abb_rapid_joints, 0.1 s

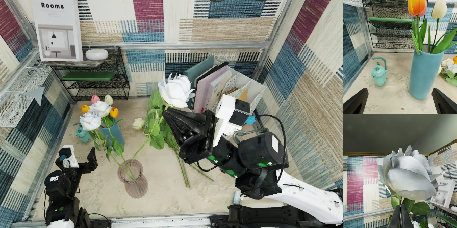R joints 72 56 75 15 3 4, 107 -40 619, 32 76 56, 94 -31 -12, 4. L joints 11 20 7 8 11 1, 265 324 197, 100 1 -10, 1 -100 1, 92. Camera -109 -34 886, 63 -3 -78, -4 -100 0
T_ROB_R: MoveAbsJ [71.6,55.6,75.5,14.9,3.3,4.3], vmax, fine, tool0;
T_ROB_R: g_MoveTo 4.0;
T_ROB_L: MoveAbsJ [11.1,19.5,7.1,8.1,10.7,0.7], vmax, fine, tool0;
T_ROB_L: g_MoveTo 92.4;

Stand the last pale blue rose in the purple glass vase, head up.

T_ROB_R: MoveAbsJ [71.3,56.8,74.9,16.7,2.3,4.7], vmax, fine, tool0;
T_ROB_R: g_MoveTo 0.0;
